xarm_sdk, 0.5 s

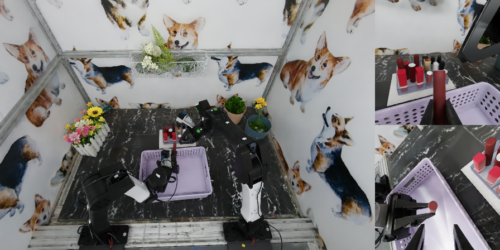R 362 -36 181, -7 73 -68, 78 -38 -50, 35. L 325 11 127, 95 -32 -6, -31 -94 11, 15. Camera -129 -44 889, 64 -2 -77, -3 -100 0
right.set_servo_cartesian([362.3, -36.3, 180.7, -143.6, -32.8, 42.1])
right.set_gripper_position(325)
left.set_servo_cartesian([325.5, 11.0, 126.9, 117.6, -82.9, 44.0])
left.set_gripper_position(137)

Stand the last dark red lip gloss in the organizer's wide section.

right.set_servo_cartesian([358.5, -36.8, 203.6, -142.5, -35.5, 42.0])
right.set_gripper_position(328)
left.set_servo_cartesian([328.6, 6.2, 145.6, 89.0, -81.7, 71.8])
left.set_gripper_position(0)
